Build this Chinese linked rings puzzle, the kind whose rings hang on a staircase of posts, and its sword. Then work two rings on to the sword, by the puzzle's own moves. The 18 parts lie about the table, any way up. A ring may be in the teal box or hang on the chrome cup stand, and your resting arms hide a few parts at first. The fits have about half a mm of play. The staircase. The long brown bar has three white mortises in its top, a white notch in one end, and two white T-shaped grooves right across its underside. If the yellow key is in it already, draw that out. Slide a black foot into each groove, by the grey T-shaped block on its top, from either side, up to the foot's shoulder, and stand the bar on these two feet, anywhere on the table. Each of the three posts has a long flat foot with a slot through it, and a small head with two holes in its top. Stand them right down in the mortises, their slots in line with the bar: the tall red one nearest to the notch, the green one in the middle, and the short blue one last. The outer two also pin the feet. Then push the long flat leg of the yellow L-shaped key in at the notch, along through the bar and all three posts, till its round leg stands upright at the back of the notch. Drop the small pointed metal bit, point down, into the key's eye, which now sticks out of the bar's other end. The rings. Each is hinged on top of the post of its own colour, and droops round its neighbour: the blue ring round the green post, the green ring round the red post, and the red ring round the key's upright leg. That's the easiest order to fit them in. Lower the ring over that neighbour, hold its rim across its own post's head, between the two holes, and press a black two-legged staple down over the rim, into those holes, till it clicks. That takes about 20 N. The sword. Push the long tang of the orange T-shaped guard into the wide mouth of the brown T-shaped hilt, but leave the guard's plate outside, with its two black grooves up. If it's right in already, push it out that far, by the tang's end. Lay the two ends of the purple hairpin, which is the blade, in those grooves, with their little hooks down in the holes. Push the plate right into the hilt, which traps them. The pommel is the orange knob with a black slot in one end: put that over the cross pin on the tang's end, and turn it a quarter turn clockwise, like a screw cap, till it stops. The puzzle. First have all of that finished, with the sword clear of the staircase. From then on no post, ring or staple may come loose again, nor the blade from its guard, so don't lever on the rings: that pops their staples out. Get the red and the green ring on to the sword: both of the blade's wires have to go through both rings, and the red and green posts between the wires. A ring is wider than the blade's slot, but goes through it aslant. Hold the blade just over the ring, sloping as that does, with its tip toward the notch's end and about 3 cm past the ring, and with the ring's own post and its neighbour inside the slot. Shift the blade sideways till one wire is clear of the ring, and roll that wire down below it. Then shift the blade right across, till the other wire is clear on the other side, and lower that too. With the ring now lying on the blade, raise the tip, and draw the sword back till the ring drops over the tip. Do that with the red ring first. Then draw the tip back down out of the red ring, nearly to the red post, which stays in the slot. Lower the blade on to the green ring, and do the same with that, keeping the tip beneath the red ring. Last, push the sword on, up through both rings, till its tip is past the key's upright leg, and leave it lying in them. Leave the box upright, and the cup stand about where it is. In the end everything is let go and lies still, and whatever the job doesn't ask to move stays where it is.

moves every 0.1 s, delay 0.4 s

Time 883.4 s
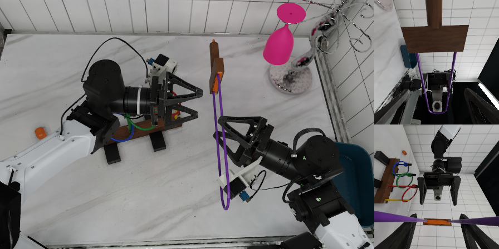C565 R527639311412500548501400501072 L518640323600500495499400498089

R501485505501501505490 L498496500500499502500
R503470509502503510490 L496493500500497503500
R503457513503505514490 L494489499501496505500
R504460513503505512490 L496490501502496505500
R505451512504504514490 L496491503502496506500
R505447511504504516490 L496492505501495507500
R506442512504504518490 L495492505501494508500
R506453510503504515490 L496493504501495506500
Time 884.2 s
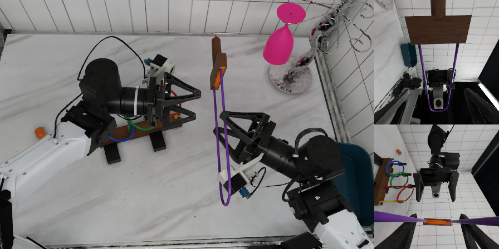C565 R527635313414495550507400501072 L516638321600502495501400499089

R507452508503503516490 L496492503502495506500
R508450507502502518490 L495492503502495507500
R508447507502502519490 L495491504502495508500
R510442506502501521490 L493487503502494509500
R511440504502499523490 L491487502502494510500
